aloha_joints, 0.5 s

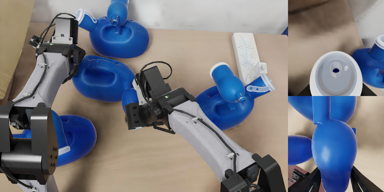R joints 29 90 65 -43 -10 17, 296 5 104, 22 34 -91, 27 -92 -28, 61. L joints -1 109 86 -36 -11 -63, 478 230 113, 50 19 -85, 81 -46 37, 51. Camera -16 14 853, 46 -3 -89, 2 -100 5
[-0.011, 1.898, 1.497, -0.629, -0.188, -1.099, 0.55, 0.502, 1.573, 1.141, -0.754, -0.180, 0.298, 0.66]

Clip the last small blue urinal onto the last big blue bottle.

[-0.011, 1.898, 1.498, -0.629, -0.188, -1.099, 0.12, 0.596, 1.588, 1.266, -0.637, -0.368, 0.791, 0.22]
